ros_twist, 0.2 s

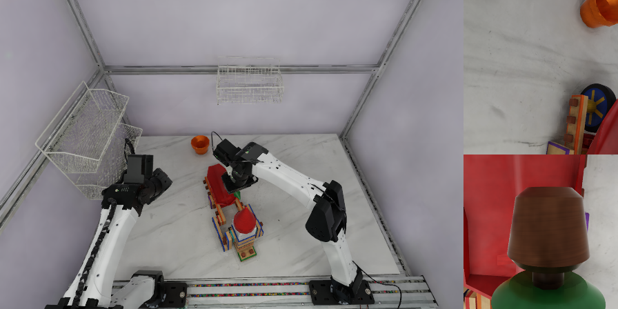R 320 43 158, 20 14 -97, 41 -91 -4, 41. L 298 288 231, 64 -4 -77, 50 -73 46, 28. Camera -127 62 878, 65 -1 -76, -2 -100 0

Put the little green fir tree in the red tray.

right_twist: {linear: {x: -0.021, y: 0.052, z: -0.010}, angular: {x: -0.03, y: 0.05, z: 0.00}}
right_gripper: {position: 0.035}
left_twist: {linear: {x: 0.000, y: 0.000, z: 0.000}, angular: {x: 0.00, y: 0.00, z: 0.00}}
left_gripper: {position: 0.028}
